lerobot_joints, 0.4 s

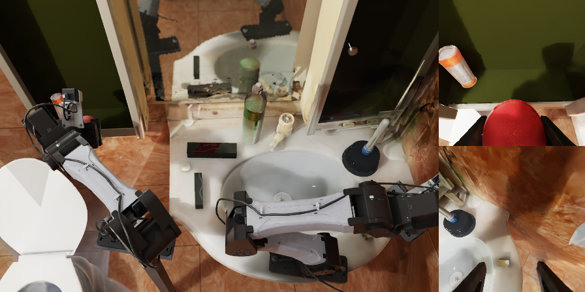R joints -83 38 55 -64 -24 -24, 97 -406 251, 49 -56 -67, -75 -67 0, 58. L joints 55 53 45 -39 34 31, 222 387 204, 77 14 -62, 18 -98 1, 60. Camera -271 -38 1051, 49 8 -87, 15 -99 0
{"right_j1.pos": -82.6, "right_j2.pos": 38.1, "right_j3.pos": 54.7, "right_j4.pos": -63.5, "right_j5.pos": -23.9, "right_j6.pos": -24.4, "right_grip.pos": 64, "left_j1.pos": 54.5, "left_j2.pos": 52.8, "left_j3.pos": 45.1, "left_j4.pos": -39.5, "left_j5.pos": 33.9, "left_j6.pos": 30.6, "left_grip.pos": 65}

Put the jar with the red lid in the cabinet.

{"right_j1.pos": -82.6, "right_j2.pos": 38.1, "right_j3.pos": 54.7, "right_j4.pos": -63.5, "right_j5.pos": -23.9, "right_j6.pos": -24.4, "right_grip.pos": 63, "left_j1.pos": 50.3, "left_j2.pos": 55.6, "left_j3.pos": 45.8, "left_j4.pos": -33.3, "left_j5.pos": 30.1, "left_j6.pos": 25.6, "left_grip.pos": 58}
